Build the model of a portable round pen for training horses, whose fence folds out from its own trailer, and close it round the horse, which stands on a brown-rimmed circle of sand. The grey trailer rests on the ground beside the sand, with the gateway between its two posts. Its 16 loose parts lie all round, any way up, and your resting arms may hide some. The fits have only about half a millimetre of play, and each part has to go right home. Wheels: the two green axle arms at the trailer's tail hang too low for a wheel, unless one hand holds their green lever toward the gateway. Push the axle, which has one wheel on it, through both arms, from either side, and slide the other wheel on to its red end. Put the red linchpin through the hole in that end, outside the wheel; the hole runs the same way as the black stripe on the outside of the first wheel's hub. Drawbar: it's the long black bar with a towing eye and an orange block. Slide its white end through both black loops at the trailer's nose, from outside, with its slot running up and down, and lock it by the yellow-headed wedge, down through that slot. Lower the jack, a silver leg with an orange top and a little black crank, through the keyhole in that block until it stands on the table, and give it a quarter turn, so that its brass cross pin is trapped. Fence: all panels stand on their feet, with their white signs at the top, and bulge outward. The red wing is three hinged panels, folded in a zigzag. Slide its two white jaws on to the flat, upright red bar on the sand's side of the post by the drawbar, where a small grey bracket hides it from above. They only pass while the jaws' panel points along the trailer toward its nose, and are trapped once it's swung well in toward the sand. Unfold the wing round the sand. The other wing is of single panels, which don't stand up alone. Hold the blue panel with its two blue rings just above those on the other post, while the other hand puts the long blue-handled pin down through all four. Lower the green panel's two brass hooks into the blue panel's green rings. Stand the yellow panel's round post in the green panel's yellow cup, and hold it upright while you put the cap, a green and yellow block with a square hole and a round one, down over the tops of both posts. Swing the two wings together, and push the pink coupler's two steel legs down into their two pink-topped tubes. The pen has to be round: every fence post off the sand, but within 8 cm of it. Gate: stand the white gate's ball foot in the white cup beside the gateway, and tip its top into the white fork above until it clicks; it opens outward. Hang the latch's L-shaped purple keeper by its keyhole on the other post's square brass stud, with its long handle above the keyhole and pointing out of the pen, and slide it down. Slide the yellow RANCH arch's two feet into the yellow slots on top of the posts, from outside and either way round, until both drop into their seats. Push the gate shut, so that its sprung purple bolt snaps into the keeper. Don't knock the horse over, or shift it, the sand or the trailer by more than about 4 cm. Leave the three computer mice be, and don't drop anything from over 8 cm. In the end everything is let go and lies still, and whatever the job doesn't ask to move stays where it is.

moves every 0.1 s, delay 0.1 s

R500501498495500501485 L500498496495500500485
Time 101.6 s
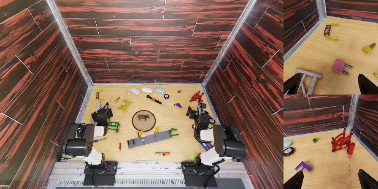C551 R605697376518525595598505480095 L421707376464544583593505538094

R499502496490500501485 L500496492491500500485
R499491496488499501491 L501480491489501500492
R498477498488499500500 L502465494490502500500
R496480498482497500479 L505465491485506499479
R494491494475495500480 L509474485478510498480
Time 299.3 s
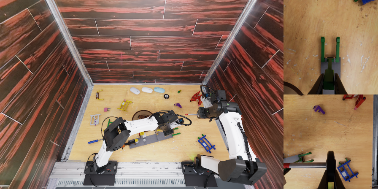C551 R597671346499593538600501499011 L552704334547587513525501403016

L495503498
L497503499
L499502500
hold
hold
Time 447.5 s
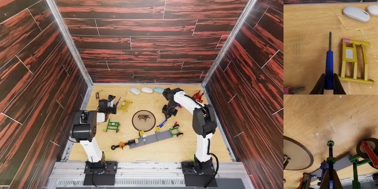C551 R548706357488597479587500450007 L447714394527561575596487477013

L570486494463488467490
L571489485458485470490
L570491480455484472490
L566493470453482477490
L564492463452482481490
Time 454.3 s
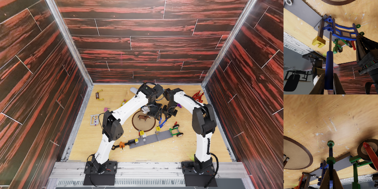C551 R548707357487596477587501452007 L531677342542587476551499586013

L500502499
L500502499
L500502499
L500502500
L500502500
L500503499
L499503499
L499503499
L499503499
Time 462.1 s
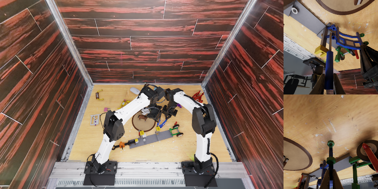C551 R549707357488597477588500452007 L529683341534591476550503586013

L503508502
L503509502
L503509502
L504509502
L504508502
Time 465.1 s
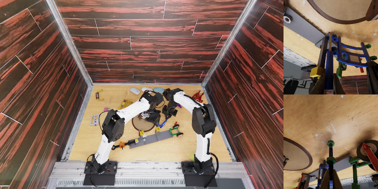C551 R549707357488597477588500452007 L528696341533591476550504586013

L504500502
L504500502
L504499502
L504499502
L504499502
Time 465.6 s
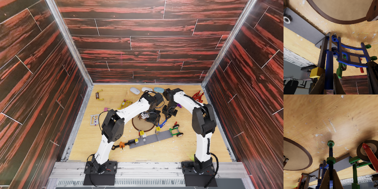C551 R549707357488597477588500452007 L528696341534591476550504586013

L504499502
L504499502
L504499502
L504499502
L504499502
L503499502
L503499502
L503499502
L503499502
L503499501
L503499501
L503500501
L502500501
L500500500500500500490
L500500500500500500514
L500500500500500500509
L500500499500500500507
L490503493497500505500
L485504490496500508500
L485504490496499508500
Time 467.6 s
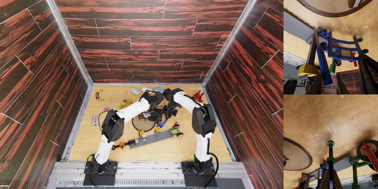C551 R549707357488597477588500452007 L533695344541589480550496586022

L485504490496499508500
L487504492497499507500
L489503494497500505500
L493502496498500504500
L496501497
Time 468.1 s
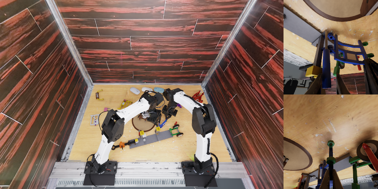C551 R549707357488597477588500452007 L530696342536590477550502586022

L498501499
hold
hold
hold
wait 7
R498499500499494500494
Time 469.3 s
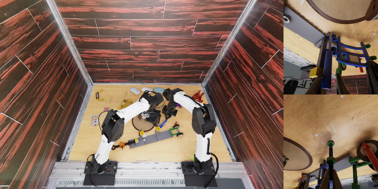C551 R549707357488597477588500452007 L529696341534591476550504586022

R496499500499488500494
R492499503499480499494
R490502505498476499494
R494507503497481498494
R501508499496488497494
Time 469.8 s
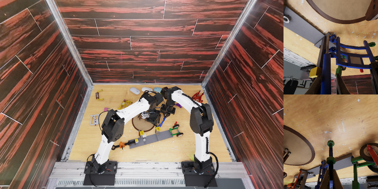C551 R545705359489597478594503467007 L529696341534591476550504586022

R504506496496494497494
R504505497497496497494
R503505499497497498494
R502506500498498498494
R502505500
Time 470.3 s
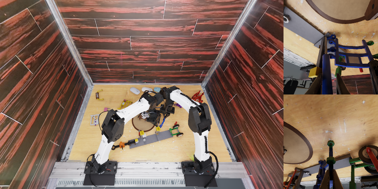C551 R545706359492596475596501473007 L529696341534591477550503586022

R502504499
R501502500
hold
hold
R500501500500500500518
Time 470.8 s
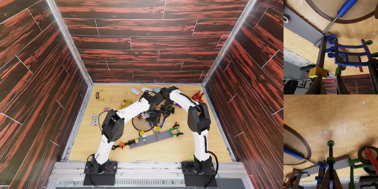C551 R546707359493596474597500474007 L529696341534591477550503586022

R500500500500500500518
R500500500500500500514
hold
hold
hold
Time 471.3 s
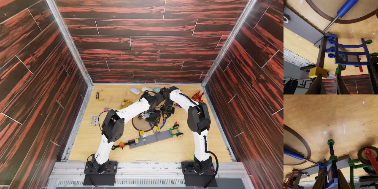C551 R546707358493596474597500474024 L529696341534591477550503586022

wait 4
R500502500
R500503500
R500503500500500500486
R500503500500500500486
R500503500500500500492
R500503500
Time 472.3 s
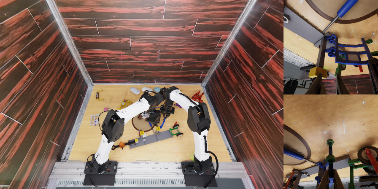C551 R546707358493596474597500474010 L529696341534591477550503586022

R500503500
R500503500
R500503500500500500490
R500502500500500500490
R500501500500500500493
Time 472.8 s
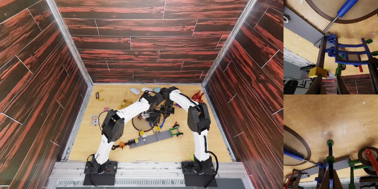C551 R546707359493596474597500474007 L529696341534591477550503586022

R500501500500500500494
R500501500500500500494
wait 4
R504499503 L495495501501501501500
R508497506499501499494 L489491503501503502500
R516491515502505498494 L486488509508510504540
R523486523504510498494 L483489514513517506540
R539480527509520497494 L485501522523528510540
R550473526513527497494 L488514526530537513521
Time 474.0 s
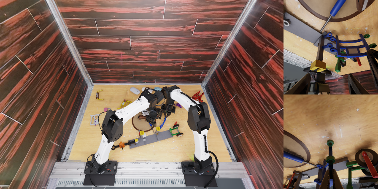C551 R549707362493597475595499470007 L528690343533592481559495580066

R557468516516533497494 L492533530533543518511
R560461511520535496494 L497546532535547521500
R551461503518530497494 L501558531533547523500
R541465499515524498494 L500564529531546524500
R523476500510514499494 L494562519522536522500
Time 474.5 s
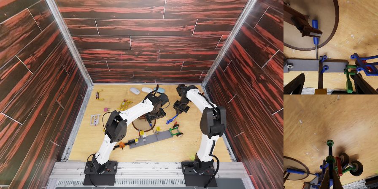C551 R571700364491599491578501437007 L527699351514599505592485536081

R511484502507508500494 L490557510514527520500
R503486504506504500494 L492537508509516513500
R502486504505503500494 L494522508507509508500
R502485503505503500494 L496513507506504505500
R502485503505503500494 L496511505505502505500
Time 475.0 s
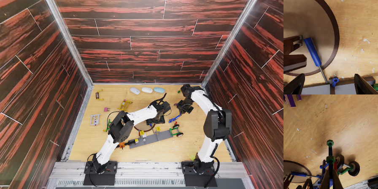C551 R575699364492599494572502431007 L526713353502599515600496508081

R502486503505502500494 L495511504503501505500
R501488503504501500494 L495511503503501505500
R500493502 L496511502502501504500
R500497502 L496510500501500503500
R500498502 L498507500
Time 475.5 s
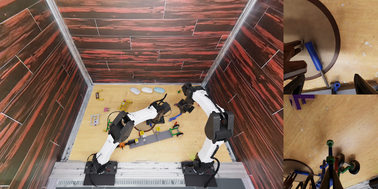C551 R575696364492600499571505430007 L525715354500598519600499507081

L500502500
hold
R500502499
R500502498
R500502499
R500502499
R500502499
R500502499
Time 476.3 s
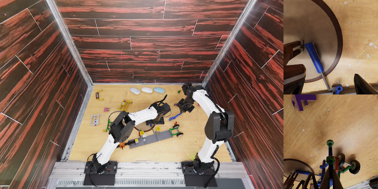C551 R575695364492600499571505430007 L525716354498598519600501507081

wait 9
L500503500
L500506500
L500507499
L498509500
L497512501
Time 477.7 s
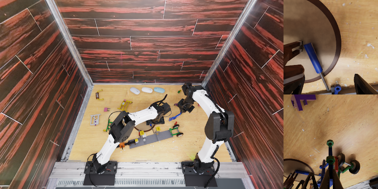C551 R575695364492600499571505430007 L525716355499598520600500507081

L496513500
L495515499
L494516499
L494515499
L495515499498499501500
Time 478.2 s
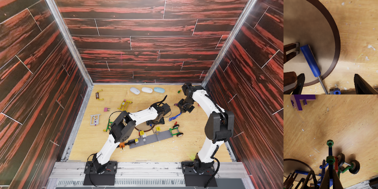C551 R575695364492600499571505430007 L526718355500598520600499507081

L495515499
L495514499
L494515498
L494515498
L495514498
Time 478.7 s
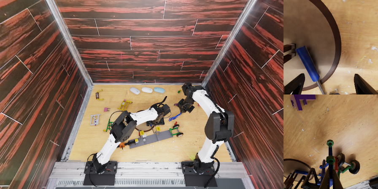C551 R575695364492600499571505430007 L526721355499598520600499507081

L495512498
L495509498
L494508498
L494508498
L494508498
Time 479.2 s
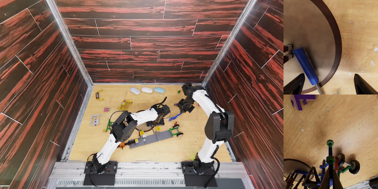C551 R575695364492600499571505430007 L526723355500598520600499507081

L495506498
L498503499
L499502500
hold
hold
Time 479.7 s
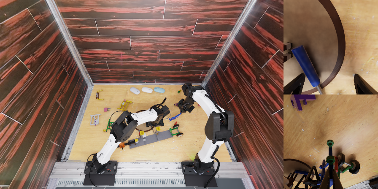C551 R575695364492600499571505430007 L525724354499598518600500507081

hold
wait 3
L499500501500500501485
L499500501500500500485
L499499501500500500491
hold
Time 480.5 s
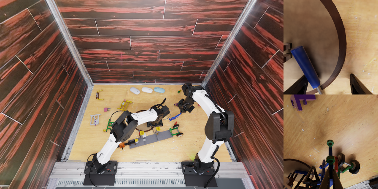C551 R575695364492600499571505430007 L525725354499598518600500507067

hold
hold
L501498500500500500488
L501498500500500500488
L501498500500500500493
